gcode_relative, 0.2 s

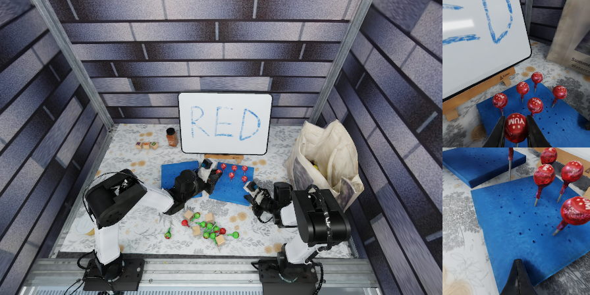R 275 -182 31, 53 68 -51, 80 -60 4, 0. L 351 -58 109, 68 -69 -24, -71 -71 2, 24. Camera -142 -76 873, 64 0 -77, 0 -100 0

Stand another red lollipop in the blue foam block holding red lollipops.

T1 G91 G1 X0.5 Y0.0 Z-0.1 A0.4 B0.0 C-0.4 S0.0
T2 G91 G1 X0.8 Y-0.5 Z-9.2 A-0.1 B0.0 C0.2 S0.0
